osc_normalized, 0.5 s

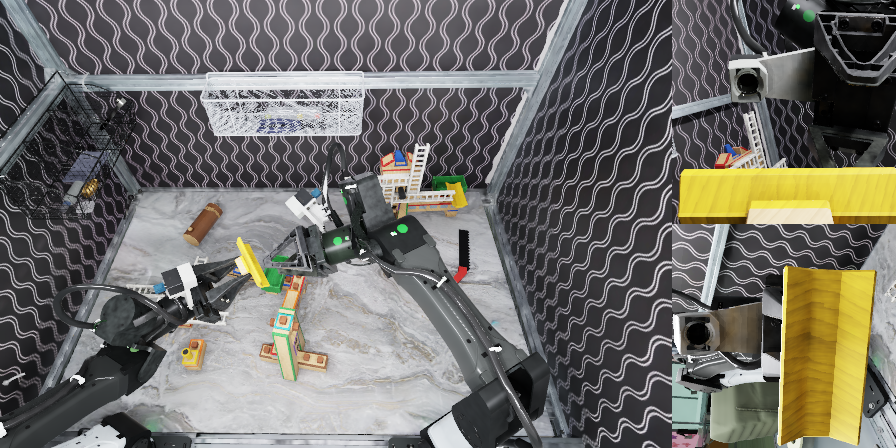R 238 -2 370, -18 95 -26, 36 -19 -91, 69. L 245 71 340, 43 -86 28, -85 -49 -20, 31. Camera -101 -108 914, 62 1 -79, 1 -100 -1

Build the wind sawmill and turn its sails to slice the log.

[0.000, 0.000, 0.000, 0.000, 0.000, 0.000, -0.49, -0.003, -0.002, 0.003, 0.007, -0.009, -0.009, 0.99]
